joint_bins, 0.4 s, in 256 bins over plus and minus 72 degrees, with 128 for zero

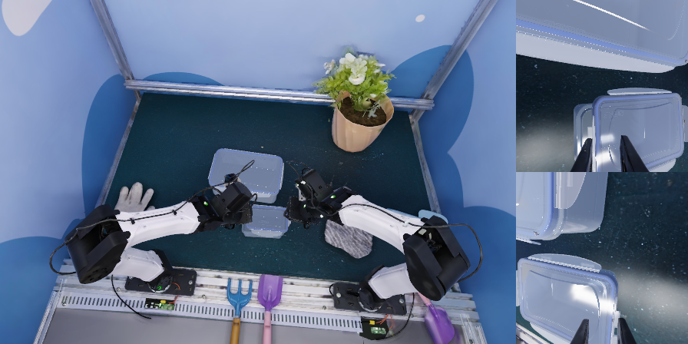R joints 47 81 45 -26 -11 44, 217 -63 81, 21 43 -88, 4 -90 -44, 19. L joints -51 73 36 -17 -7 -51, 212 73 85, 45 -36 -82, 2 -91 42, 19. Camera -192 21 987, 52 2 -85, 8 -100 2

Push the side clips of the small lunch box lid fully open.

128 129 128 128 128 128 0 128 128 128 127 128 128 0
